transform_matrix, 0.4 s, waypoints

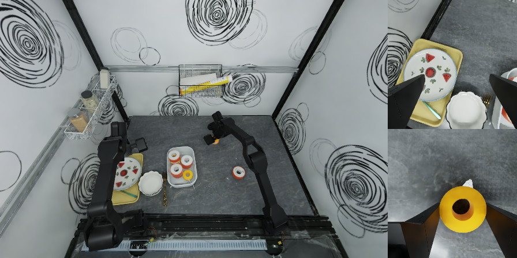R 517 -92 25, 26 15 -95, 51 -86 0, 54. L 288 369 240, 48 21 -85, 41 -91 1, 85. Camera -123 58 896, 64 -1 -77, -1 -100 0
right matrix: 0.820 0.509 0.262 0.517 0.486 -0.861 0.152 -0.092 0.303 0.002 -0.953 0.025; gripper: 0.054
left matrix: 0.776 0.410 0.480 0.288 0.352 -0.912 0.209 0.369 0.524 0.007 -0.852 0.240; gripper: 0.085

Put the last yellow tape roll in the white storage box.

right matrix: 0.820 0.509 0.262 0.517 0.486 -0.861 0.152 -0.092 0.303 0.002 -0.953 0.033; gripper: 0.043
left matrix: 0.775 0.410 0.481 0.288 0.352 -0.912 0.210 0.369 0.525 0.006 -0.851 0.240
